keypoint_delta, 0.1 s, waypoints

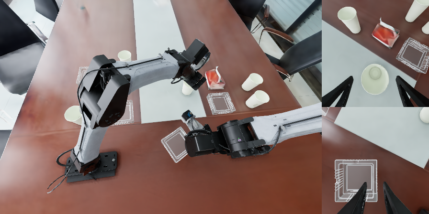R 158 531 131, -24 91 35, 82 0 57, 37. L 185 478 402, 48 77 43, 66 1 -75, 93. Camera 597, 6 89 44, 100 -6 0

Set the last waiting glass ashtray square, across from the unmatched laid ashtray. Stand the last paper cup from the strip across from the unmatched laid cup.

R500502500498501499505500504 L499502500504501500495499505
